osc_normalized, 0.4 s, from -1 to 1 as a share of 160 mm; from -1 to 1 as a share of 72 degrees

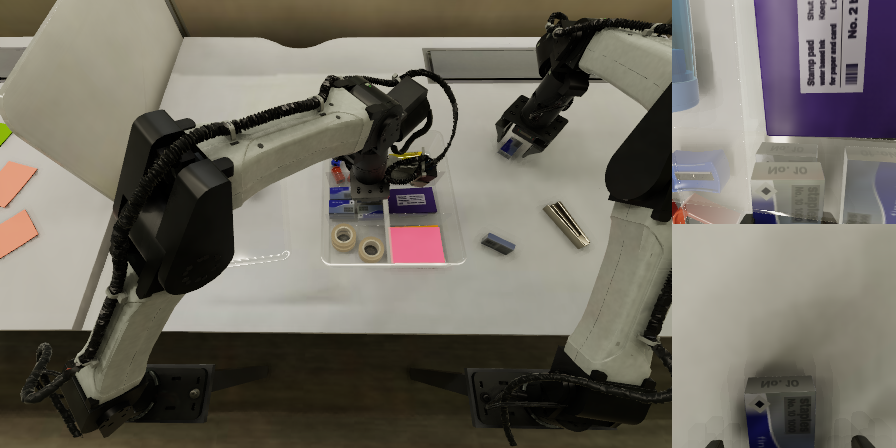R 487 -385 24, 6 -8 -100, -70 -72 2, 58. L 362 -58 39, 16 -10 -98, -99 -1 -16, 28. Camera 51 1 548, 42 1 -91, 1 -100 -1

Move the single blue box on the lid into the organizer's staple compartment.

[-0.004, -0.001, -0.001, 0.000, 0.000, 0.000, -0.23, 0.000, -0.001, -0.002, 0.000, 0.000, 0.000, 0.70]
